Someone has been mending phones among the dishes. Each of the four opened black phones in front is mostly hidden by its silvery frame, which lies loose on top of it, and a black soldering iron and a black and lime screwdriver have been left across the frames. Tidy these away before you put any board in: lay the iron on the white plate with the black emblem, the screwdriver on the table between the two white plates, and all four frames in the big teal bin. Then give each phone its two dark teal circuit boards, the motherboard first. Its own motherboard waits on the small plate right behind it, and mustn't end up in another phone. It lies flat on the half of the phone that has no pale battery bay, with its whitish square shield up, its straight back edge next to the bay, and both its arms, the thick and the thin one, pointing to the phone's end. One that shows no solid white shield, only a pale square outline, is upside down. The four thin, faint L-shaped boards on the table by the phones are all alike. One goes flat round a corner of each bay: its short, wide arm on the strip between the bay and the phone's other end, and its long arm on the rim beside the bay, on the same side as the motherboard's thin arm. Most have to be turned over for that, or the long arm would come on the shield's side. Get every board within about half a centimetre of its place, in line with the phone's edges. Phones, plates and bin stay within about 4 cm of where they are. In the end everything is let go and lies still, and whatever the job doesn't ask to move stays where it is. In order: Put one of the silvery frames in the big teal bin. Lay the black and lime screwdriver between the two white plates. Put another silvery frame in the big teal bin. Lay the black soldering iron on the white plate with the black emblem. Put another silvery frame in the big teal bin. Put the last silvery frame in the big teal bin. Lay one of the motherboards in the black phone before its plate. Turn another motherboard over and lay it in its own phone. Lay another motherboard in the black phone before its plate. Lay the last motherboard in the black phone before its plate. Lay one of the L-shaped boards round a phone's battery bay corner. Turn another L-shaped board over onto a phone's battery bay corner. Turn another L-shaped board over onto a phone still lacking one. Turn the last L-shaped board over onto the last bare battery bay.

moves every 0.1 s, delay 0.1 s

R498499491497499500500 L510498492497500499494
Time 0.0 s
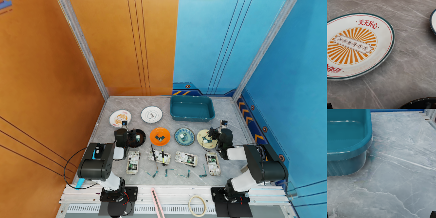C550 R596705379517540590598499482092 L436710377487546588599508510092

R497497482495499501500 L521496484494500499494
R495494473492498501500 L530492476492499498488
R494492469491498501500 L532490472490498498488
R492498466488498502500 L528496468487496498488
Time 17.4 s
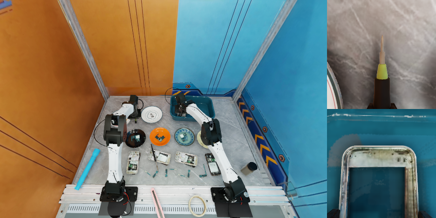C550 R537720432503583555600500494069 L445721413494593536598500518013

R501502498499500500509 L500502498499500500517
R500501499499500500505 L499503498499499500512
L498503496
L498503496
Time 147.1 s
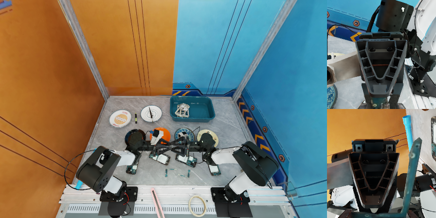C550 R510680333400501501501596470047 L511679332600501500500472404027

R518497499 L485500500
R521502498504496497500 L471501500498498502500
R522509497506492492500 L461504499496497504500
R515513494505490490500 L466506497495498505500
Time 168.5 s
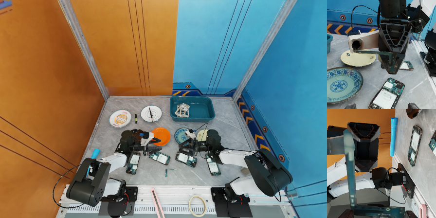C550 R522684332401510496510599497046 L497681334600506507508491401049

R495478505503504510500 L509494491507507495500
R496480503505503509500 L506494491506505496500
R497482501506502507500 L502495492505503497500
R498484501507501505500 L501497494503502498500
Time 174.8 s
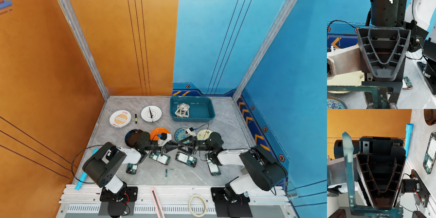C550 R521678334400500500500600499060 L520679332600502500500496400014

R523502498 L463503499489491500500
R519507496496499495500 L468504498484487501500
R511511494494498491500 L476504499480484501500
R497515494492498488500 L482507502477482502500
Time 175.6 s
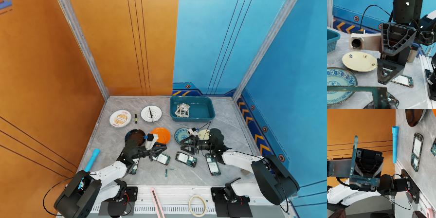C550 R523681335401513503513599492060 L503677330596505526527473408014

R484519500492502483500 L481521506472477504500
R485518498493502483500 L480525507471477504500
R487518497493501483500 L479526507470476504500
R489517496494501483500 L478525507470476504500
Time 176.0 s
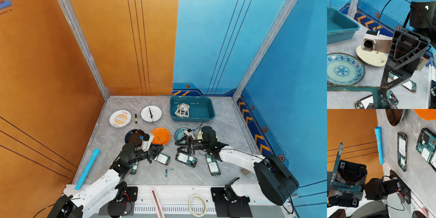C550 R517685334404528503527595485060 L498678330590512543544456421014

R489517496494500483500 L478522506471476504500
R490518495494500483494 L477517507473476504500
R491519494494500482494 L477510507476475503500
R493518493495500482488 L477509506476475503500
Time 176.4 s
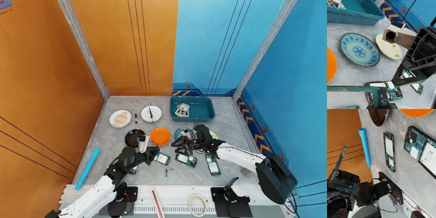C550 R513688333409542502541589481057 L493682329579527555559441444014

R494516492496499482488 L476509505476475502500
R495516492496499482488 L475507505477475502500
R496516491496499482488 L475506504478475502500
R497516490496498482490 L475505502478475502500
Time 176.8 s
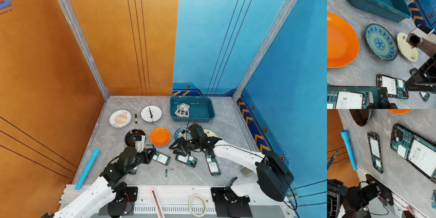C550 R511690331417556501554581479039 L487684329566542562569434471014

R498515489497498482495 L475505502479475502500
R499514489497498482500 L475507502478475502500
R500514488498498482500 L475509501478475502500
R501513488498498482500 L476509500478475502500
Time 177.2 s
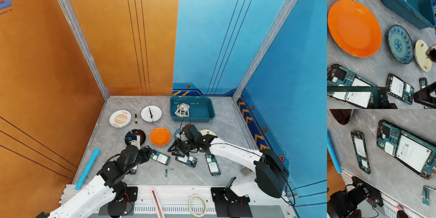C550 R509692329427568499567572479033 L482685329552556564573432499014

R501513487498497481500 L476507500479476502500
R502512487498497481500 L476506499479476503500
R503512487498497481500 L475506499479476503500
R506513485499497481500 L474507499479475503500
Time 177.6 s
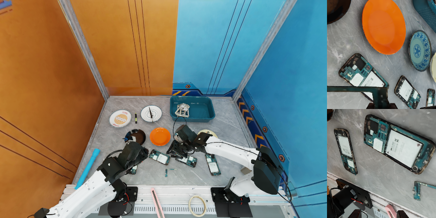C550 R508694326438578498577561481033 L476687328539570560572436527014

R507513485499497480500 L474508498479475503500
R507512484499497480500 L474508496479475503500
R508511485499497480500 L475507495479476504500
R509511485499497480500 L475506495478476504500
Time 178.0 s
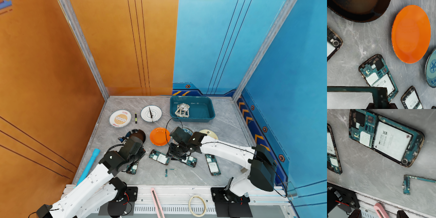C550 R507695322451587497586548485033 L470688328525582552564446554014

R511511484499498480500 L476507494478477503500
R511510484500498480500 L476508492477477503500
R512510483500498479500 L477508490477478502500
R513509483500498479500 L479507489477479502500
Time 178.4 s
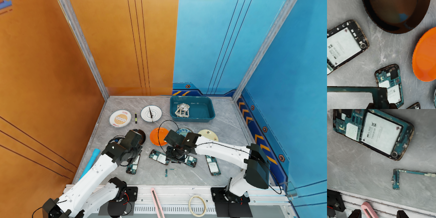C550 R507696318464593497593535490033 L464689329513591539551460576014

R514509483500498479500 L479506488477479502500
R515509488499500483500 L485505488482485502500
R515508488499500483500 L486504488483486502500
R515508489499500484500 L487504488484486502500
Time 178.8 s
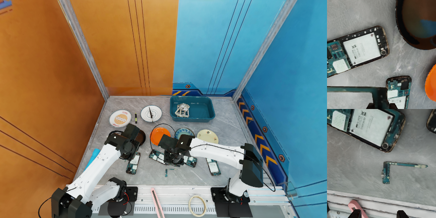C550 R508697314477597499597523495033 L459691329506597524537476590014

R513507488499499484500 L485502490484485503500
R512507490499500487500 L489503490487489503500
R513506491499500487500 L489503489487490503500
R513506491499500487500 L489503489486489502500
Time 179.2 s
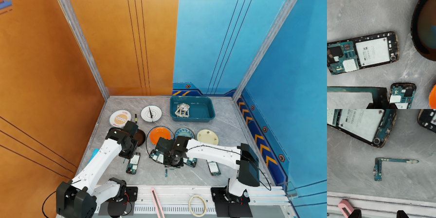C550 R509697312486599500599514497033 L456692328503599515527485595014

R512506489500500486500 L487503490485487502500
R512506489500500486500 L488503489484488502500
R512506491499501488500 L491502489487491502500
R512505494499501490500 L494501489490494502500
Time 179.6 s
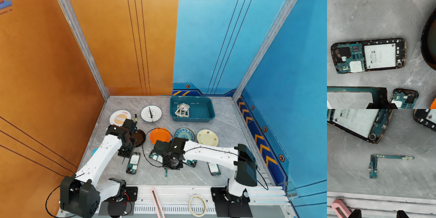C550 R510697310492600501600508500033 L453693328502600506519493598014

R511505496498502491500 L496500489492496502500
R510505497498502492500 L496500490493496502500
R508505496498502493500 L496500491493496502500
R509505496498502493500 L496500491494496502500
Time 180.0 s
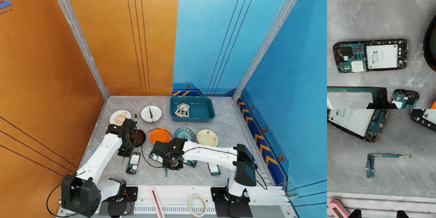C550 R510697310494600501600506499033 L453693328502600505517495598014

R508505497499501494500 L496501492494497502500
R505502498499501496500 L497501494496498502500
R503501498 L498501496497499501500
L498500499
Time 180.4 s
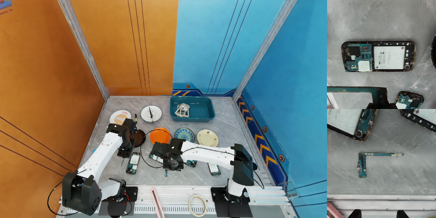C550 R512698309499600500600501498033 L452693326501600500514500599014

hold
hold
hold
hold
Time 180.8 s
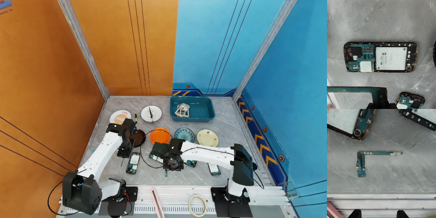C550 R512698309500600499600500498033 L452693326501600499514501599014

R498505500 L501505504
R495509500 L502510508
R490520500 L505521517
R484530501500499500500 L507530525502502500500
R487526501 L506527521
R487530501 L506529522503502500500
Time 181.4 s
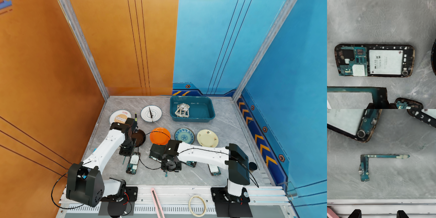C550 R510703309501600499600499498033 L453698330500600497513503599014

R487529500 L506528522503502500500
R486531500 L506531522502502500500
R490525500 L504524516
R494522501 L503521512503502500500
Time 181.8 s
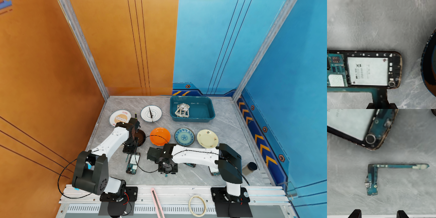C550 R506712308502600499600498499033 L454706336500600497513503599014

R496518502 L502520507503502500500
R497519501 L502522504
R498519501 L501520503
R498517500 L501517504
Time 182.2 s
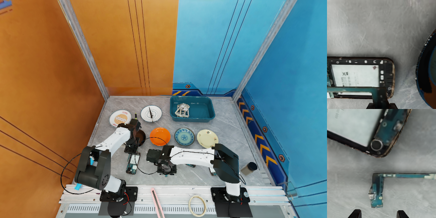C550 R505716309501600499600499499033 L455711338501600498514502599014

R499515500 L501515503
R499514500 L501515502
R500514500500499501500 L501515500
R500515500 L501515500
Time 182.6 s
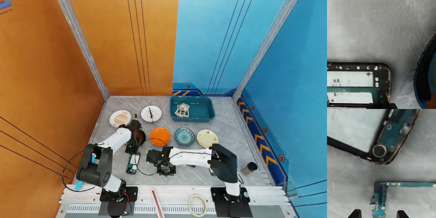C550 R504719309500600499600500499033 L455714339501600499514501599014

R500512499 L501512499
R500509500 L501509499
R500507500 L500506499
R501506499 L500506497
